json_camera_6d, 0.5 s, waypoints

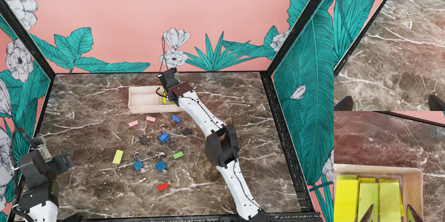R 54 -81 1023, 14 -11 98, 98 -14 -15, 39. L -420 173 799, -33 -25 91, 90 -37 22, 91. Camera 920, 0 -49 -87
{"right": {"position": [0.054, -0.081, 1.023], "rotation": [-0.158, -0.984, -0.083, 0.978, -0.144, -0.152], "gripper": 0.039}, "left": {"position": [-0.420, 0.173, 0.799], "rotation": [-0.285, -0.892, -0.350, 0.900, -0.375, 0.222], "gripper": 0.091}}

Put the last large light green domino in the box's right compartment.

{"right": {"position": [0.043, -0.099, 0.964], "rotation": [-0.157, -0.984, -0.085, 0.978, -0.143, -0.151], "gripper": 0.039}, "left": {"position": [-0.420, 0.174, 0.799], "rotation": [-0.284, -0.892, -0.351, 0.900, -0.374, 0.222], "gripper": 0.091}}
